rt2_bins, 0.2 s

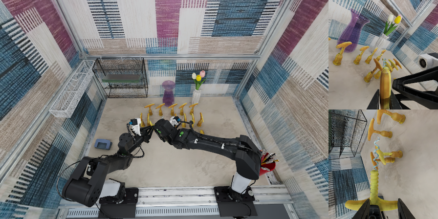R 314 98 194, 70 41 -58, -37 -48 -79, 36. L 317 131 191, 73 -68 -3, -55 -62 56, 12. Camera -113 60 883, 63 0 -78, -1 -100 -1

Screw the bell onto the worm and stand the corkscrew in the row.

0 126 102 107 83 134 138 105 128 128 127 109 146 128 255
